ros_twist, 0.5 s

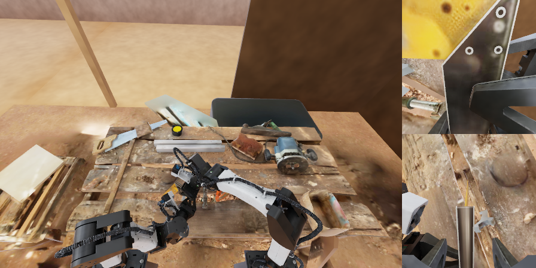R 260 63 128, 6 57 -82, 91 -38 -20, 50. L 230 29 97, 90 -37 -23, 5 -44 90, 39. Camera -42 4 869, 65 -2 -76, 0 -100 3

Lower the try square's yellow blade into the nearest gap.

right_twist: {linear: {x: 0.002, y: 0.008, z: -0.011}, angular: {x: -0.01, y: 0.00, z: 0.00}}
right_gripper: {position: 0.049}
left_twist: {linear: {x: 0.000, y: 0.000, z: -0.003}, angular: {x: 0.01, y: 0.01, z: 0.00}}
left_gripper: {position: 0.000}
